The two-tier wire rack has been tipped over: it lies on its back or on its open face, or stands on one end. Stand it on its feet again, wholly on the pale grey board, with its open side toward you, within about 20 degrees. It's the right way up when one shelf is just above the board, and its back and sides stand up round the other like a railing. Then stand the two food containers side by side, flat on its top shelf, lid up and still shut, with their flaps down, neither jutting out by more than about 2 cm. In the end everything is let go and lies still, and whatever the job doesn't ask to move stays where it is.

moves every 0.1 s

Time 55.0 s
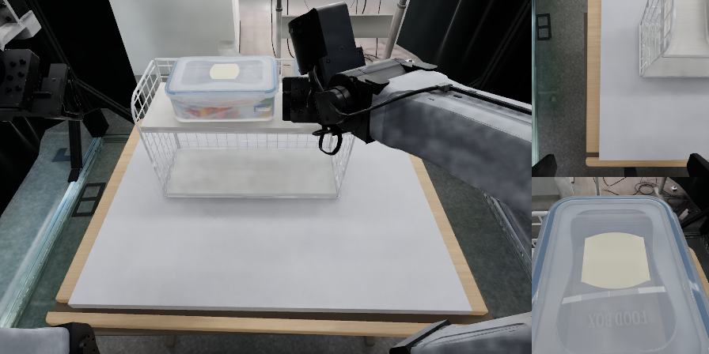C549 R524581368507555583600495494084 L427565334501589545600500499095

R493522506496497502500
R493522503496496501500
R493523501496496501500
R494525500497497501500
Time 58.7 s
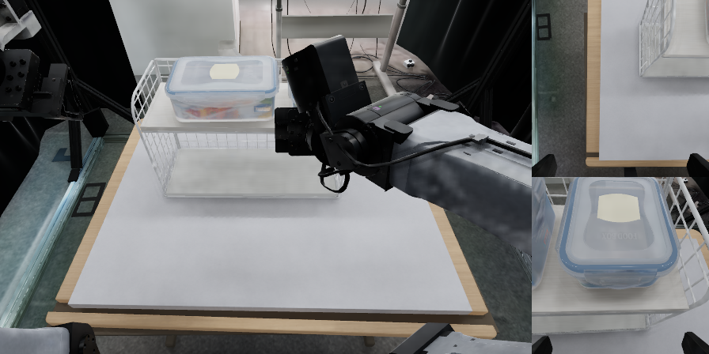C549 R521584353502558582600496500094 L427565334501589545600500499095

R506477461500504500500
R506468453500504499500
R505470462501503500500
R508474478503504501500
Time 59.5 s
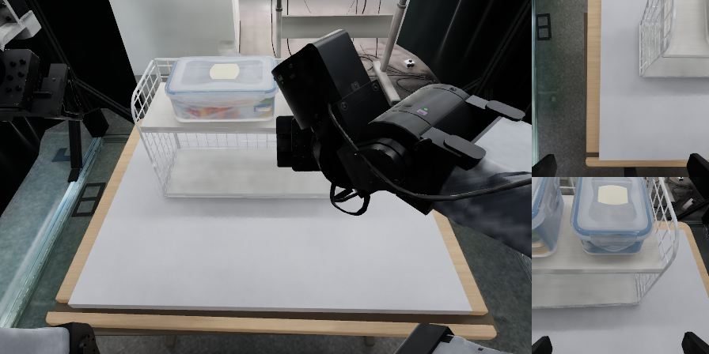C549 R522577340504559581600495499094 L427565334501589545600500499095

R502491500503502501500
R502491500502502501500
R501494500
R500496500
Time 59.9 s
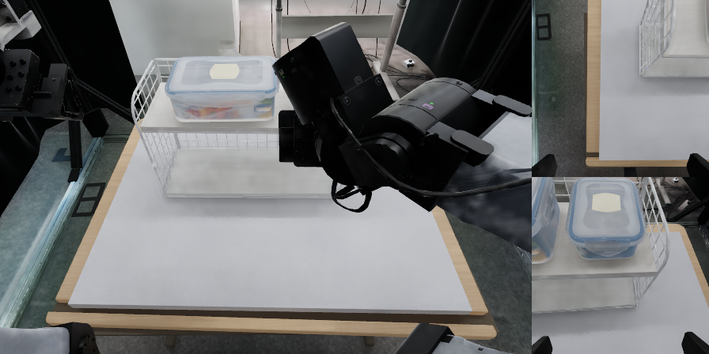C549 R523575340506558582600495497094 L427565334501589545600500499095

hold
hold
hold
hold
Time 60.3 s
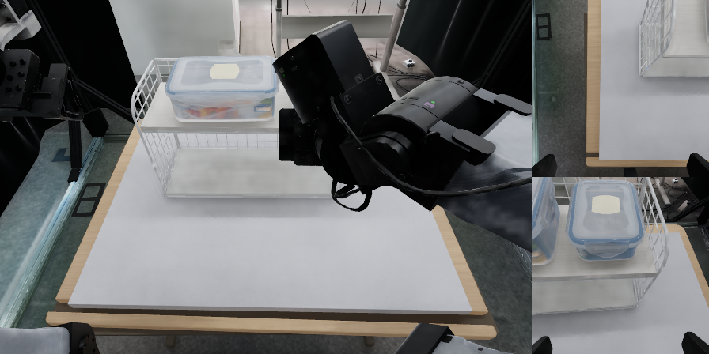C549 R523575340506557582600495496094 L427565334501589545600500499095

hold
hold
hold
hold
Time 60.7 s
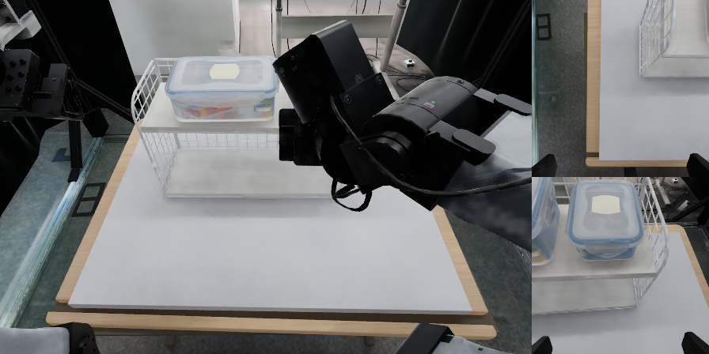C549 R523575340506557582600495496094 L427565334501589545600500499095

hold
hold
hold
hold
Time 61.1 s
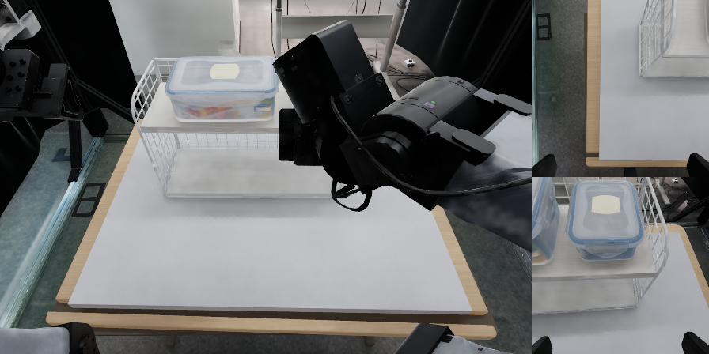C549 R523575340506557582600495496094 L427565334501589545600500499095

done
